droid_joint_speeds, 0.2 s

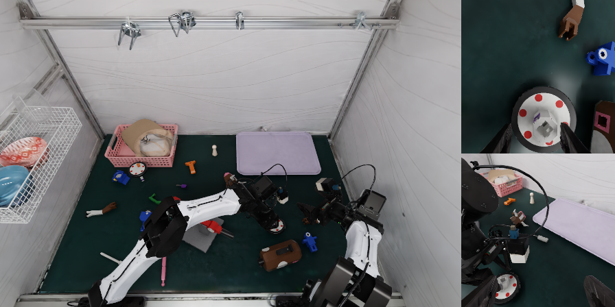R joints -32 69 40 -27 -64 -56, 289 -327 186, 72 59 -36, 64 -77 1, 91. L joints -56 142 120 -37 15 -2, 276 -217 41, 2 -53 -85, -84 -47 27, 48. Camera -125 -61 900, 65 -1 -76, -1 -100 0

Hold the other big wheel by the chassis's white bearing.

[0.00, 0.00, 0.00, 0.00, 0.00, 0.00, 0.00, 0.00, -0.02, -0.05, 0.03, 0.00, 0.00, 0.48]
